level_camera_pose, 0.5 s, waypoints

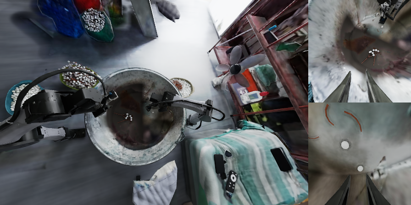R 192 739 159, 8 100 -2, -17 4 99, 30. L -161 530 125, 38 87 30, 53 6 -85, 31. Camera 850, 18 95 26, 98 -19 0
R548685290508600498483504599030 L460632281538587530553506415031

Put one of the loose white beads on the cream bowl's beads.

R548692290508600499483503598030 L460632281538587530553506415030
